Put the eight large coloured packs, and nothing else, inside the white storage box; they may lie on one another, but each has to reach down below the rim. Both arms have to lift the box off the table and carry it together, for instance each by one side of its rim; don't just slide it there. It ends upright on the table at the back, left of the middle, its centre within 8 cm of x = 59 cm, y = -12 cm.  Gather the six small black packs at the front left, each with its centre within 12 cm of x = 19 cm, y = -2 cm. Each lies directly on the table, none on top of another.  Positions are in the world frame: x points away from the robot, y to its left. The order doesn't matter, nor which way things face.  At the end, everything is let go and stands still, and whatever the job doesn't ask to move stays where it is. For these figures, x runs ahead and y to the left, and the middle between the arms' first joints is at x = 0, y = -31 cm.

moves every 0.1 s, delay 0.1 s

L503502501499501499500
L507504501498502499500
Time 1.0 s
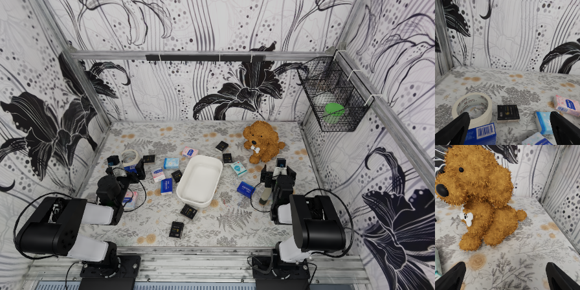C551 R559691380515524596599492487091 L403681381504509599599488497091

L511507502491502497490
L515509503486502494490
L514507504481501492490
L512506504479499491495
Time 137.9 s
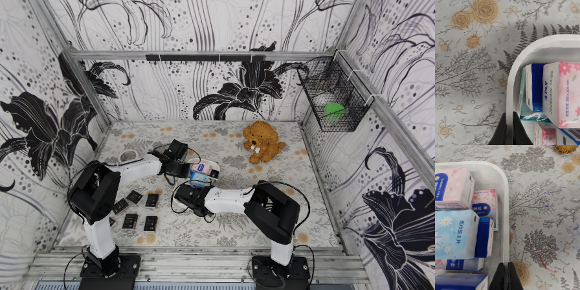C551 R489702356517573566595505469006 L456705382519590539596492472006

R484455525501494499494 L479455514502498503494
R479468535501491499494 L472468521502495503494
R477481540501489499494 L469482523502494503494
R474491544500487499494 L466492525501492503494
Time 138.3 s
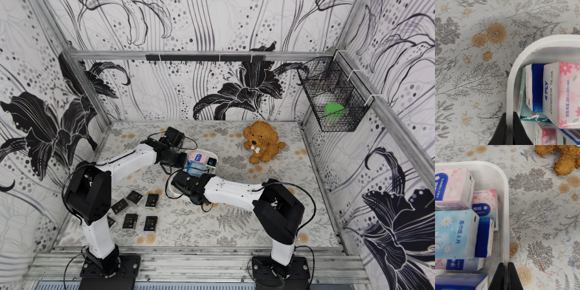C551 R486690362516572567596505472006 L453693387519590540596491475006

R473498547500486499494 L465500527500491504494
R474501548500486499494 L467502527500490504494
R474500549500485499494 L467501527500490504494
R473498550501484499494 L466499526501489504494
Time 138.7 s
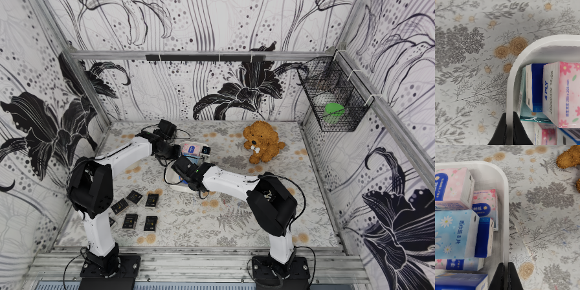C551 R481690375509573568598505481006 L445693396515590541598491484006

R473498549502484499494 L466497526501489504494
R473498550502484500494 L466497526501489504494
R472498551502484500494 L466497526501488505494
R472498550502484500494 L467497525501488505494
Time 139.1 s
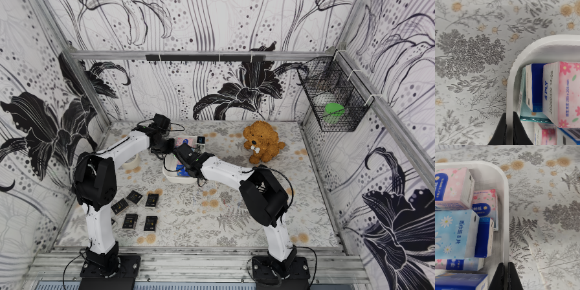C551 R475690388502574568600504493006 L438694405511590542599490496006

R471498550502483500494 L467497525501488505494
R471498549502483500494 L467497524501488505494
R471498549503484500494 L468497524501488505494
R471500548503484501494 L469498524501489505494
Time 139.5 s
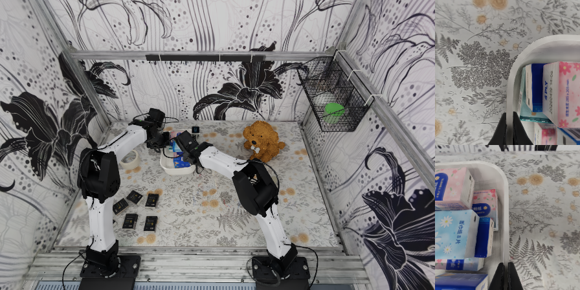C551 R469690401494574567600504505006 L430694414506590543599490508006

R471501547502485501494 L469500524501489505494
R472502545502486500494 L470501523500489505494
R474511538502488500494 L473510520500492505494
R477521532502491501494 L476519518499495506494
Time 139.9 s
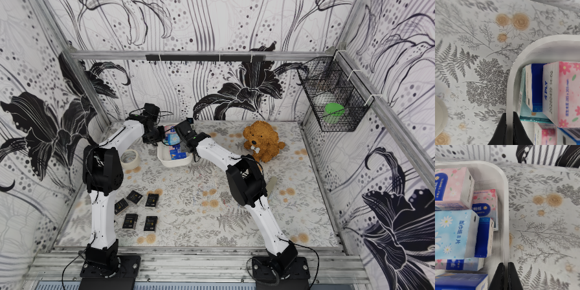C551 R463692415486573567599504516006 L422695423501590544598490519006

R483533521502493500494 L483530509499497505494
R487539515502495500494 L487536506500498505494
R490534511504495500494 L490531503501499505494
R491529510504496500494 L492525503502500505494
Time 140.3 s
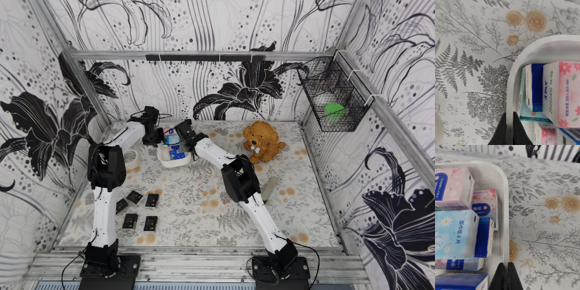C551 R460700419484575564598505519006 L419703426499591542597490522006

R492522510505496501494 L492517504502500505494
R492517509504496500494 L492513502502500505494
R492517507503497500494 L492513500500500505494
R493516505502497500494 L493513497499500505494
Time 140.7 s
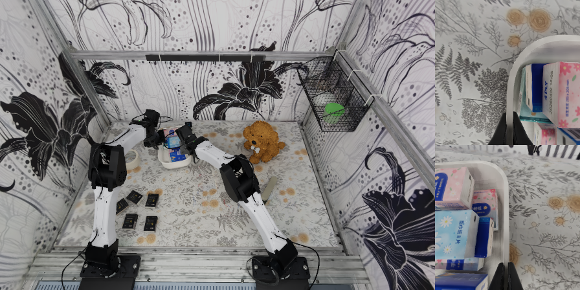C551 R460704421483573566598505519006 L419708427499589545597490522006

R493514504501497500522 L492512496498500505522
R494514504501497500522 L492511496498500505522
R494513504501497500517 L492510495498500505518
R494513504501497500500 L495509495498501504500
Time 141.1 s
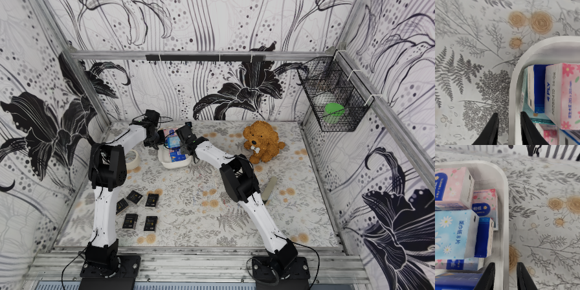C551 R460705421483573567598504520026 L418708428498589545597491523026

R494508504501497500500 L496504495498501503500
R494503503 L497498497
R495487502 L498487496
R495470502 L499476496
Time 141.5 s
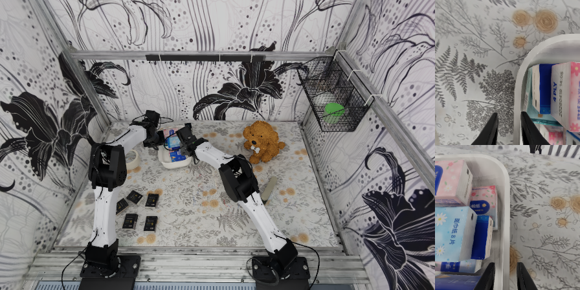C551 R459707421484573566598503521027 L417708427495589545597494523027

R497457499501499502532 L499462494499501501532
R500450496501499502532 L498453491500501501532
R505453489500499501518 L497455483499501501518
R508448485 L496454477
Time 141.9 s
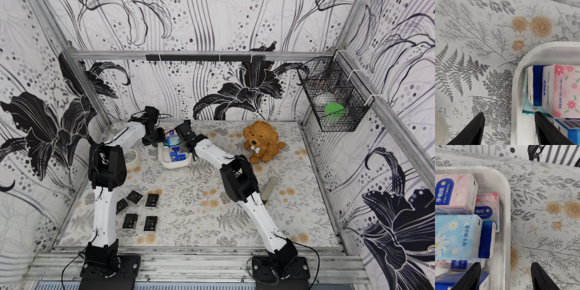C551 R460702421484574565598502521058 L417703427495590543597494524058

R505448489503499504500 L497458482
R503457493503499504500 L498466487
R500471496502499503500 L498480490
R499484497 L498489491
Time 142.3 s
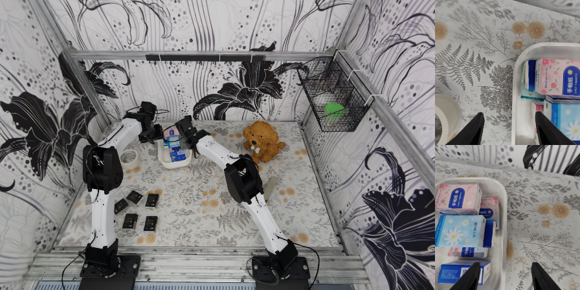C551 R461692419484573566598503521059 L416694424495590544597494524059

R499485497 L498490492
R499484498501499503500 L498490492
R498483499502499503500 L499489494
R497483499502499503500 L499488497
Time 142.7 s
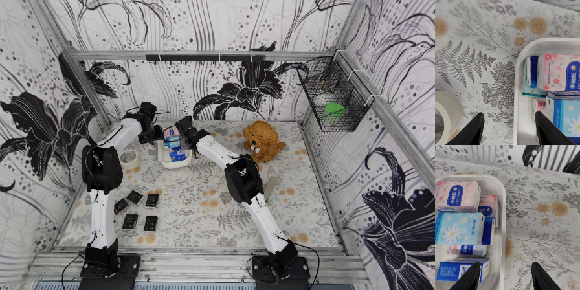C551 R462693418484574565598502521059 L416694422495591542597495523059

R497486499502499503500 L499491500
R498492499 L500496500
R499498500
R499504500 L500502501
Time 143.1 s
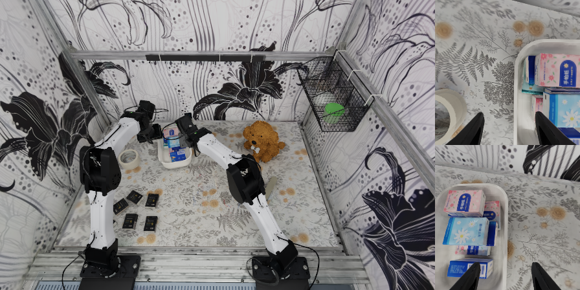C551 R462688418482572567598504522059 L416691421495590544597495523059

R499505500 L500502500
R499504501 L500502500
R499502501 L500502500
hold
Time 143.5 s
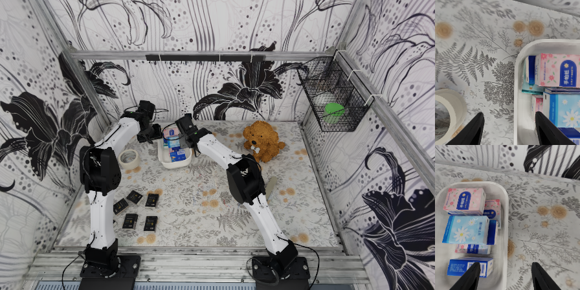C551 R461688418482572566597504522059 L416691421495590543597495523059

hold
hold
hold
R500502500
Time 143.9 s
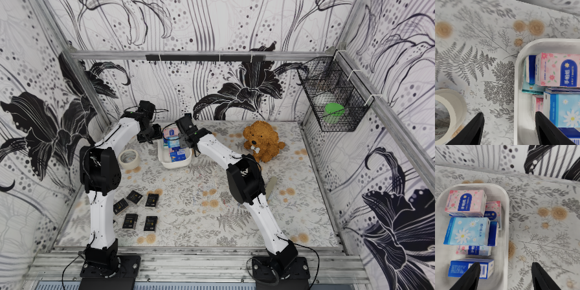C551 R461688418481572567597505522059 L416691421495590543597495523059

hold
hold
hold
hold
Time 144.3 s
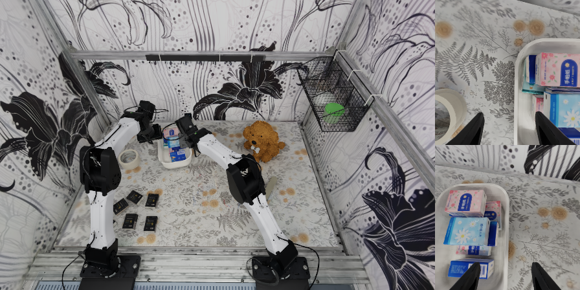C551 R461688418481572567597505522059 L416691421495590543597495523059

hold
hold
hold
hold
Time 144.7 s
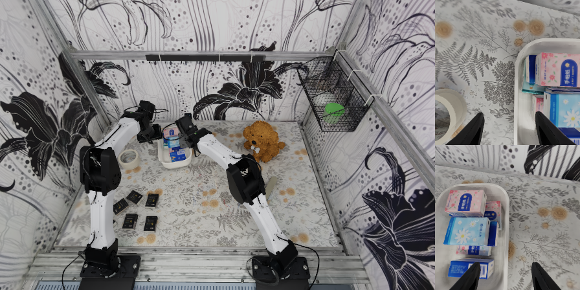C551 R461688418481572567597505522059 L416691421495590543597495523059

hold
hold
hold
hold
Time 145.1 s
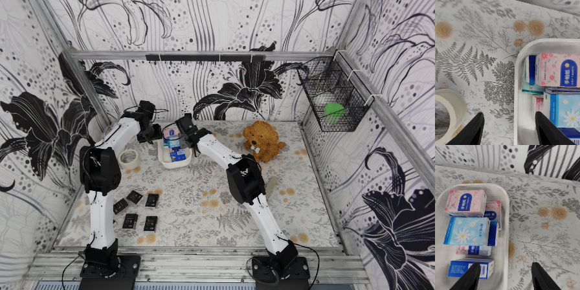C551 R461688418481572567597505522059 L416691421495590543597495523059

done
